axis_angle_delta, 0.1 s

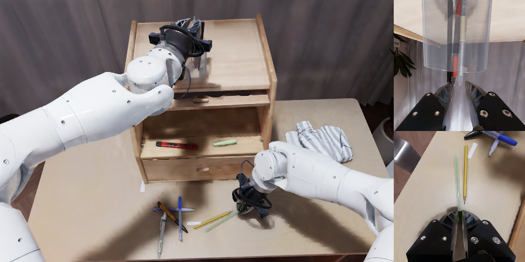R 399 -120 15, -16 30 -94, 90 44 -1, 7. L 680 21 510, 94 -31 -10, 31 95 -7, 17. Camera 9 -3 983, 58 2 -81, 0 -100 -3

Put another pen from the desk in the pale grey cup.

right position: 0.4 0.4 3.1; rotation: -0.21 -0.87 0.45 2.4; gripper: 0.0
left position: -1.6 0.9 1.2; rotation: 0.26 0.92 0.31 1.7; gripper: 1.6
